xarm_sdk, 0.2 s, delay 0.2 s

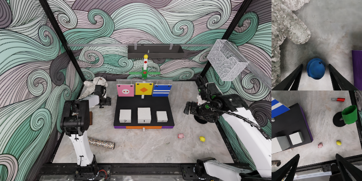R 252 -267 228, 33 1 -94, -31 -94 -12, 96. L 479 310 17, 50 0 -87, 1 -100 1, 66. Camera -55 59 792, 65 0 -76, 0 -100 0
right.set_servo_cartesian([251.6, -267.3, 227.7, -172.7, -18.0, -20.7])
right.set_gripper_position(845)
left.set_servo_cartesian([479.1, 309.8, 17.1, 179.3, -30.0, 0.8])
left.set_gripper_position(575)

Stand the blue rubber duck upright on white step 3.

right.set_gripper_position(846)
left.set_servo_cartesian([479.0, 309.7, 16.9, 179.3, -29.9, 0.8])
left.set_gripper_position(480)
